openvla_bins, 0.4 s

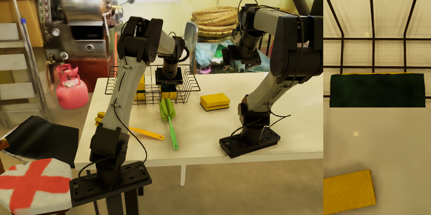R 277 -151 967, -6 46 88, 100 -4 8, 84. L 26 -99 1141, -6 45 89, 100 -3 8, 66. Camera 557, 0 -85 -53

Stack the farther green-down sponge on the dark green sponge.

109 132 128 117 172 156 242 129 117 123 134 129 126 239
